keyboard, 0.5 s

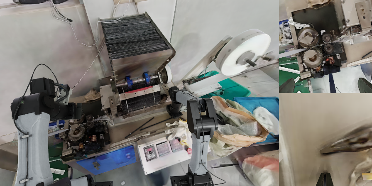R 203 819 476, -1 100 0, 37 0 -93, 5. L -329 520 329, -3 90 44, 100 0 7, 92. Camera 832, -2 76 65, 100 3 0

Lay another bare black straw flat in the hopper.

R> d1 r87 w4 i7 e1 j1 x5
